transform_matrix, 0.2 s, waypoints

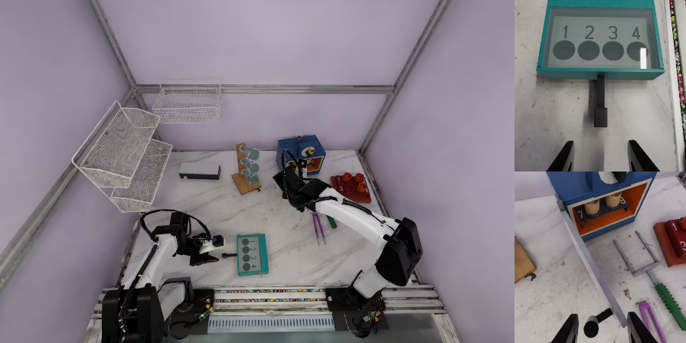R 353 -113 196, 69 -19 -69, -23 -97 4, 42. L 144 204 63, 4 -64 -76, -100 -7 0, 42. Camera -120 54 882, 63 -1 -78, -1 -100 1
right matrix: 0.684 -0.229 0.693 0.353 -0.131 -0.973 -0.193 -0.113 0.718 0.041 -0.695 0.196; gripper: 0.042
left matrix: 0.055 -0.997 0.045 0.144 -0.761 -0.071 -0.645 0.204 0.646 0.001 -0.763 0.063; gripper: 0.042

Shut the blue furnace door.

right matrix: 0.599 -0.325 0.732 0.351 -0.191 -0.946 -0.263 -0.105 0.778 0.018 -0.628 0.186
left matrix: 0.054 -0.998 0.044 0.144 -0.763 -0.070 -0.643 0.204 0.644 0.001 -0.765 0.063
